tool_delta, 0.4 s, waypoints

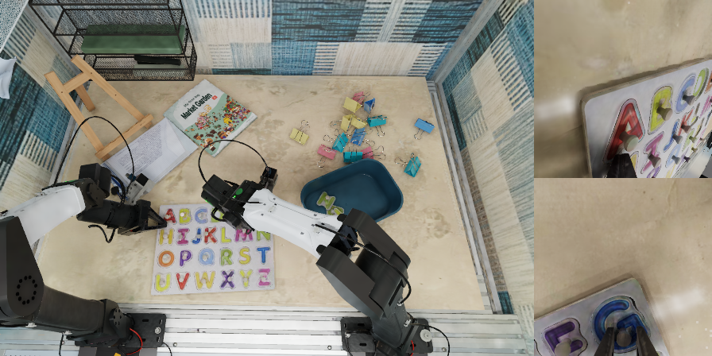R -20 769 232, 17 94 30, 93 -6 -36, 15. L -281 773 206, 65 76 2, 76 -65 5, 0. Camera 791, -1 92 40, 100 1 0

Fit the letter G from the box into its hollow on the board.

R505499486500498500514 L495486505508498499500
